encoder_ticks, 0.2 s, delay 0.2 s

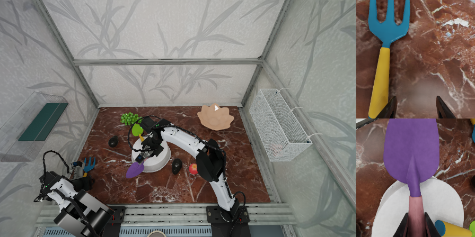R joints 50 121 110 -64 -22 -96, 250 100 140, -14 44 -89, 54 79 30, 21. L joints 60 54 26 -48 25 45, 140 408 53, 46 -2 -89, 20 -97 13, 51. Camera -126 -63 886, 64 0 -76, 0 -100 0
2618,3430,3305,1317,1795,960,21,2734,2664,2341,1497,2330,2557,51

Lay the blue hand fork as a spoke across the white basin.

2627,3481,3389,1278,1752,876,9,2780,2750,2385,1578,2351,2669,50
